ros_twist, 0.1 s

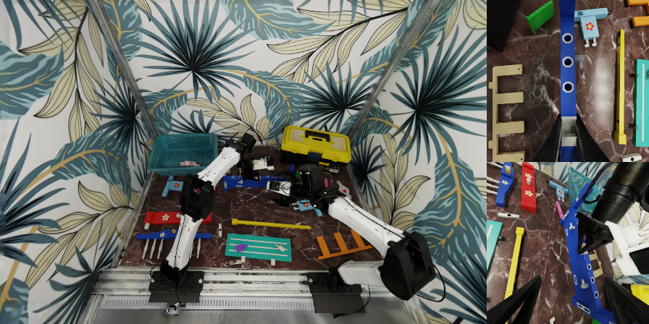R 320 -77 194, 47 66 -58, 85 -15 51, 92. L 408 -13 134, -2 -51 -86, -100 -3 4, 18. Camera -114 68 893, 63 -1 -78, 0 -100 2

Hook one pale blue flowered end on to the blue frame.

right_twist: {linear: {x: -0.042, y: -0.103, z: 0.026}, angular: {x: 0.09, y: 0.31, z: -0.58}}
right_gripper: {position: 0.093}
left_twist: {linear: {x: 0.002, y: 0.000, z: 0.016}, angular: {x: -0.04, y: -0.04, z: -0.01}}
left_gripper: {position: 0.000}
